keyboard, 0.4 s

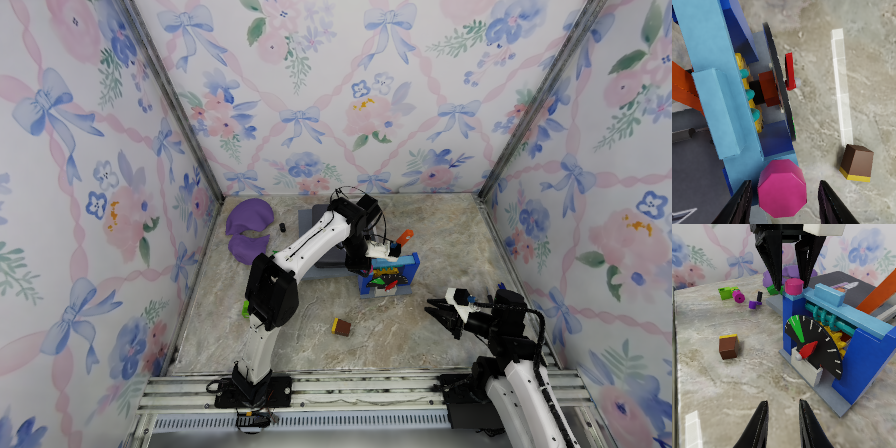R 260 744 299, -84 26 48, 49 0 87, 23. L 87 729 413, 32 94 -9, -14 -5 -99, 46. Camera 900, 0 78 62, 100 0 0

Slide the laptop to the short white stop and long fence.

R> x1
